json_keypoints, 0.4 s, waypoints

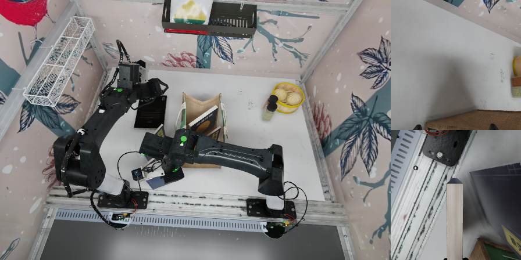R 62 124 194, -5 29 -96, 91 41 8, 8. L 413 180 233, 65 -48 -59, -6 -80 60, 50. Camera -147 23 889, 49 0 -87, 5 -100 3
{"right": {"points": [67.6, 89.3, 308.8, 49.1, 118.1, 192.9, 74.4, 129.5, 195.0]}, "left": {"points": [334.8, 238.2, 303.5, 410.5, 152.0, 253.8, 414.5, 208.2, 212.0]}}

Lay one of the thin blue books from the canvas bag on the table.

{"right": {"points": [67.8, 86.8, 322.4, 55.9, 121.7, 207.8, 74.0, 130.0, 210.2]}, "left": {"points": [334.6, 238.3, 303.2, 410.3, 151.9, 253.6, 414.4, 208.4, 211.6]}}
